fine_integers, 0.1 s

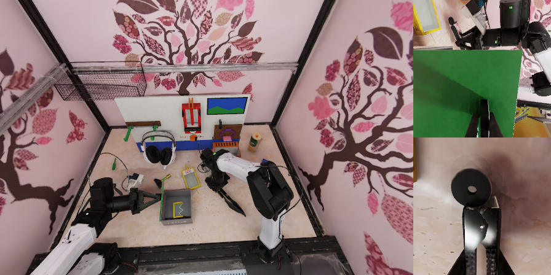R 277 -132 34, -4 -3 -100, 56 -83 0, 27. L 186 129 172, 20 -96 -21, 1 -21 98, 8. Camera -73 -51 817, 66 -4 -75, -5 -100 1
27725,-13174,3424,29868,9159,-793,2698,18552,12946,17158,17745,1516,1775,796

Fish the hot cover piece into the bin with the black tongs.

30763,-12421,11356,30031,8708,3117,0,18563,12950,17158,17743,1506,1780,0
